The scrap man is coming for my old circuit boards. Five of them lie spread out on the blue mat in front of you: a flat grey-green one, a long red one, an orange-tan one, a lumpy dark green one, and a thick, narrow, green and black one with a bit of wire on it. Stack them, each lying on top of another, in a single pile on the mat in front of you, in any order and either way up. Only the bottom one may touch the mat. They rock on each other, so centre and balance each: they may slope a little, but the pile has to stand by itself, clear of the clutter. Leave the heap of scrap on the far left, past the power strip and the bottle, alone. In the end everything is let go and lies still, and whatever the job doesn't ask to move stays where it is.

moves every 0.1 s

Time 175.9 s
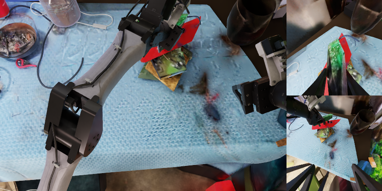C564 R565649334476573564594501535091 L522676391536572560579511439040

L499498500
L499498499
L498499499
L498499499
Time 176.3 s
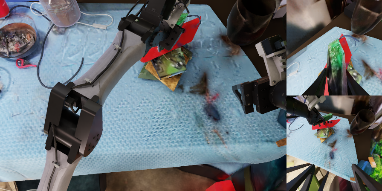C564 R565649334476573564594501535091 L522676391536572560579511440040

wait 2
L501499498
L501499498
L501499498
L501499498
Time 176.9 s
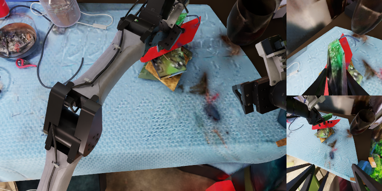C564 R565649334476573564594501535091 L522676391535572560579511440040

L501499498
L501497498
L501496499
L501496499
